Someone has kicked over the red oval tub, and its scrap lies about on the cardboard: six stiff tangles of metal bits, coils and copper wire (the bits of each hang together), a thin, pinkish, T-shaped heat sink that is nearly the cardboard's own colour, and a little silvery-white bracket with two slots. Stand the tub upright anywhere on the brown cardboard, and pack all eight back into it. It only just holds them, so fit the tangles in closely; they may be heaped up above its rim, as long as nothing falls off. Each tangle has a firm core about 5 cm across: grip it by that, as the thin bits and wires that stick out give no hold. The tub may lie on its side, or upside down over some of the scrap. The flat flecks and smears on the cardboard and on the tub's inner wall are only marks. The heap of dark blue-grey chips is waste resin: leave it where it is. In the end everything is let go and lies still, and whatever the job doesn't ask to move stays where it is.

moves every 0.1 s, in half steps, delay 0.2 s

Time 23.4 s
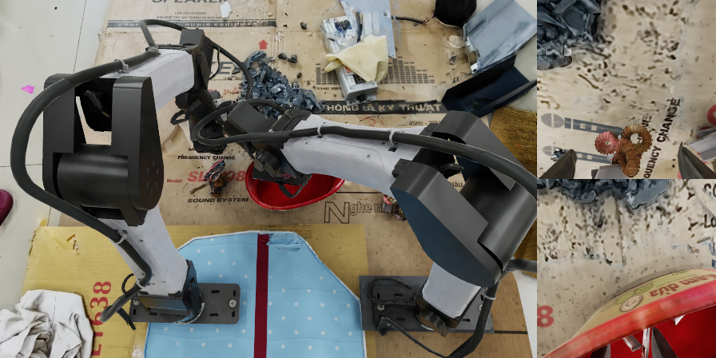C569 R500671318501596526599503485028 L463672340507600503517502402074

R522528484493502493514 L497522495492500500500
R521528486493502493513 L497522495494500501500
R518524489493502493511 L498516498
R514518493495500495500 L498506500
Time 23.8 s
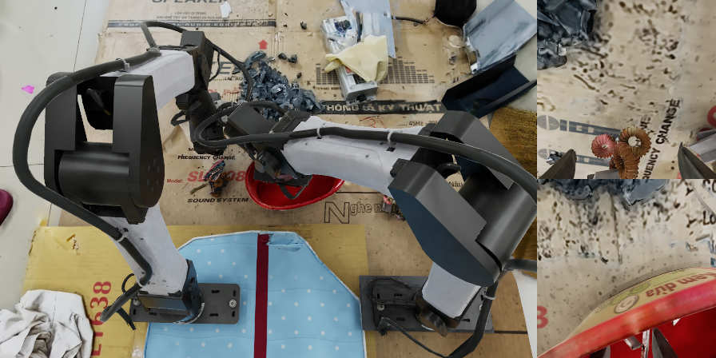C569 R501672318503597525599501485040 L463674339507600501517500402074

R509510494 L498504500
R505504497
L500502500500502500460
L500502500500502500460
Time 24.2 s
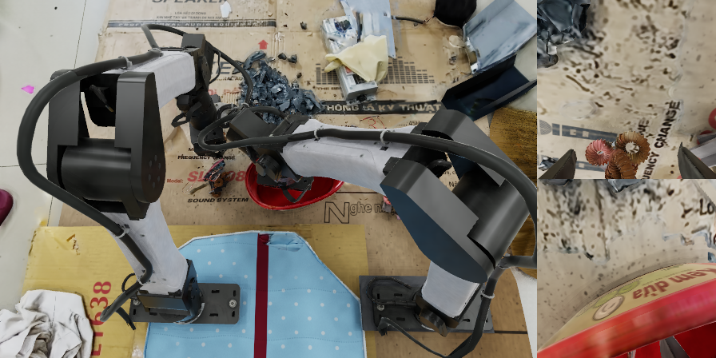C569 R502675316505597523599499485040 L463674339507600500518499402074

L500500500500502500460
L500500500500502500462
L500500500500500500463
L500500500500500500463
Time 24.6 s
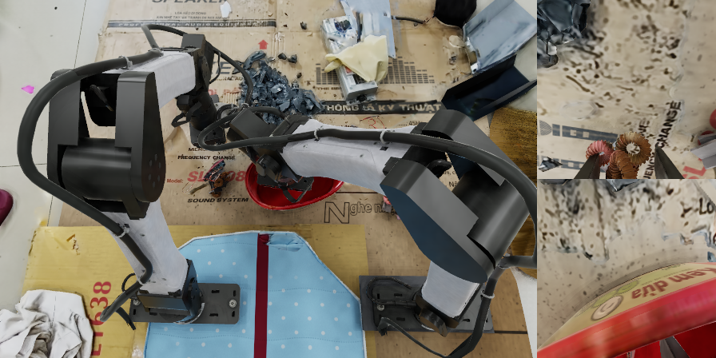C569 R502675316505597523599499485040 L463674339507600500517499401038

R500482500
R500464500
R496418501
R491372506503500505500
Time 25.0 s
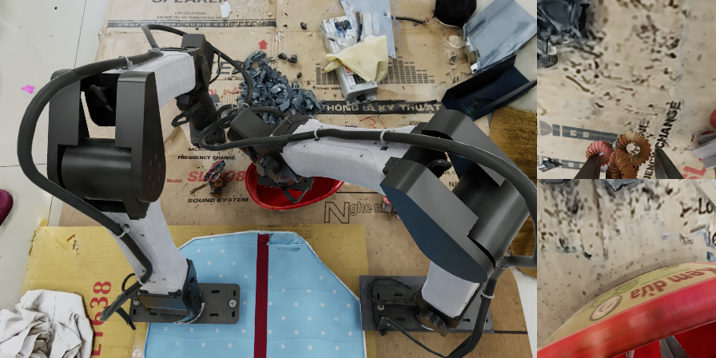C569 R503674316506597522599497485040 L463674339507600500517499401038

R482344519510498512500 L500484500
R479340522515496517500 L500468500
R515382505507484514539 L501424504
R546418493504472511539 L502382513
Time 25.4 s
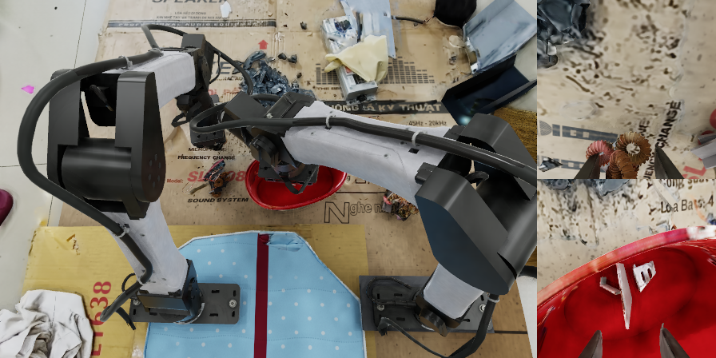C569 R505657315509598520599494485040 L462674338507600499517497401038

R591450473497454505518 L507352526515504499490
R624474453489440502500 L515342527521508498490
R637486446486428499500 L540372504519526498490
R636490444485420501500 L565402482517544497490
